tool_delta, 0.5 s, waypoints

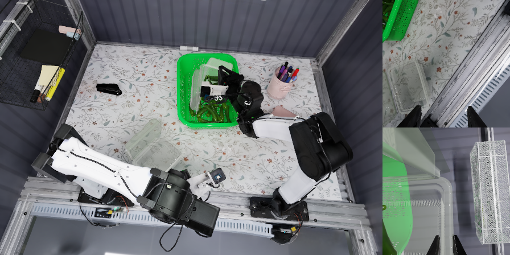R 124 632 579, -37 -2 93, 9 -100 1, 12. L 9 652 162, 23 87 44, 47 30 -83, 49. Camera 854, 2 88 48, 100 -2 0

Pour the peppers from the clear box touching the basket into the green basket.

R504538488478496483488 L501500500500499499501
